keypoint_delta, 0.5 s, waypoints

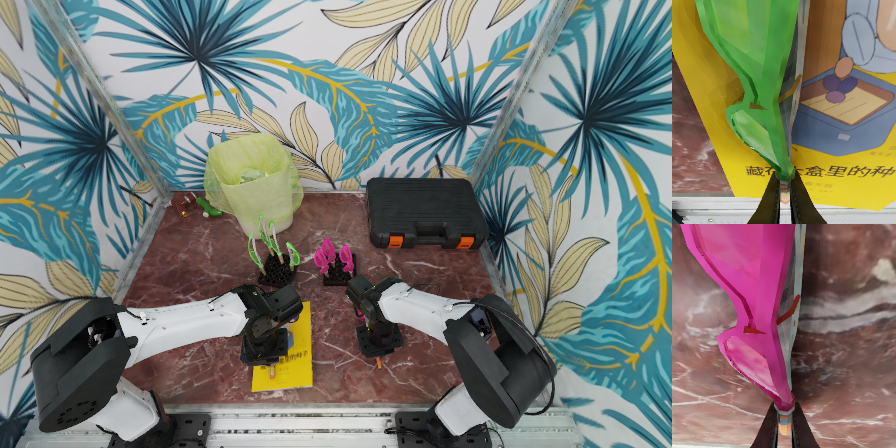R 116 779 193, 4 98 -20, 98 0 18, 9. L -147 763 171, 5 98 -20, 99 -3 13, 10. Camera 793, 1 79 62, 100 -1 0

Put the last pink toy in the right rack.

R506464499480502538462506535 L488459498525496530544502534
